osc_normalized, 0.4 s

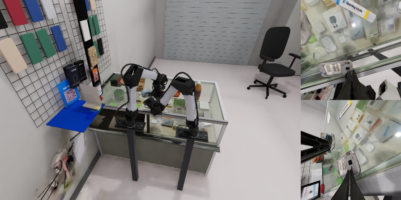R 216 92 21, 78 23 -58, -42 -50 -76, 0. L 269 65 71, 13 -8 -99, -32 -95 3, 1. Camera -804 -96 845, 80 17 -58, 21 -98 0

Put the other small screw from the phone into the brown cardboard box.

[0.003, 0.001, 0.000, 0.000, 0.000, 0.000, 1.00, 0.108, 0.080, 0.098, 0.000, -0.065, 0.056, 1.00]
